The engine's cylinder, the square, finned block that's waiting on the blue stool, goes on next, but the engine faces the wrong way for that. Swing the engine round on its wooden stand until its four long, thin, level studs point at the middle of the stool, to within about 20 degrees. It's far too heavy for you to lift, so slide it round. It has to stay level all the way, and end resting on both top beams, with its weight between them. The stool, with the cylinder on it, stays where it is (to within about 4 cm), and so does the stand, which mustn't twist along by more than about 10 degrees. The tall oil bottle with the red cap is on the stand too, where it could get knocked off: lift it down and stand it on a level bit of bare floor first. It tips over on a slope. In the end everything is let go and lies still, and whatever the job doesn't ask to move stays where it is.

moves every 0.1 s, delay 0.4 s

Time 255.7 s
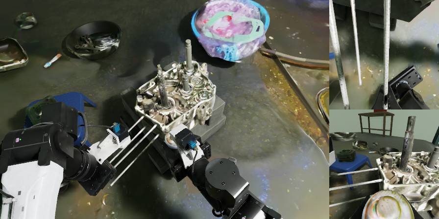C554 R496625323441508580580493560046 L460636299523596517574494433005

R500500500500500500490 L500500500500500500496
L500500500500500500496
R505500498 L504500498
R502504498 L507499497
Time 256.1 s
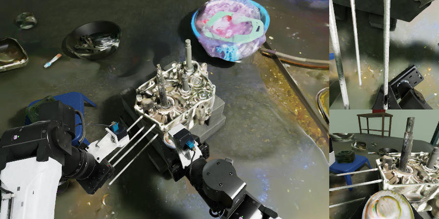C554 R496625323442507581581493558046 L459636300523596517574494433005

R502504498 L510500494
R501503499 L513500492
R500503499 L517500490
R500502499 L520500487500499496496
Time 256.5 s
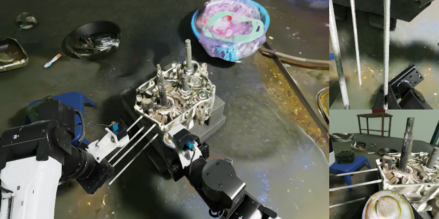C554 R496625323442507581581493558046 L459636300522596516573494432005

R500502500 L524499485499500494496
L528499483499500491496
L531499481497500489496
L535500479497501487496
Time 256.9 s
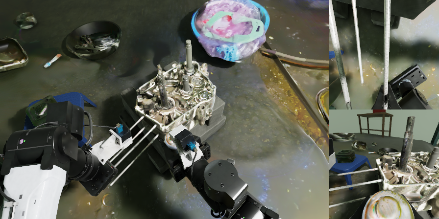C554 R497625323442508581580492559046 L459636299515597519574502433005

L540500476495502485496
L542500474495501485496
R498498501 L540500475494503482496
R496498501 L538500477493504480496
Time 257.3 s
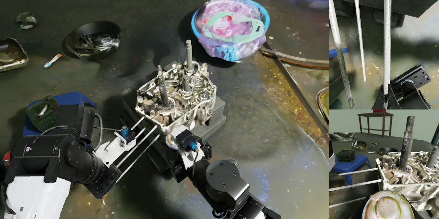C554 R497625323441508581580492559046 L460636299509597522575508434005

R495498501 L539500477492506479496
R495498501 L537500478492505480496
R495498501 L536500478492505480496
R494498501 L536500479492505479496
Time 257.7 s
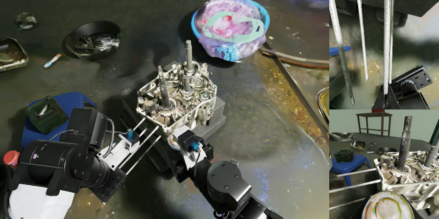C554 R498625322443508581581493558046 L461636298503597524576514437005

R494498501 L536500479492505479496
R494498501 L536500479492505479496
R495499500500499500514 L530499482492505480532
R495499499500499500511 L524499486492504480532
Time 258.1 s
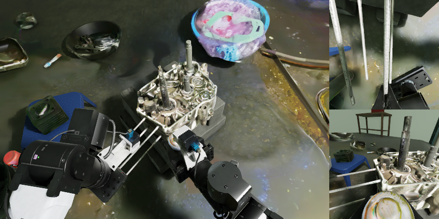C554 R499625322443508582581493558046 L461636298503597525576514437005

R496500498500499501510 L515501490492504483523
R500503497 L497514499489504493500
R502504496501501496500 L487521504489505501500
R503508495500501495500 L481522510490505505500
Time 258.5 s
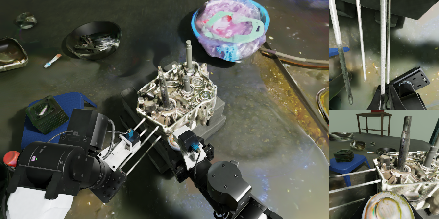C554 R498625323442507581581494558051 L464634297510596527577510437024

R503511496500497494500 L483514507494505505500
R502513496501494493500 L486506503497505504500
R500514496501490493500 L487502501499505503500
R498515495502489493500 L486502502498505502500
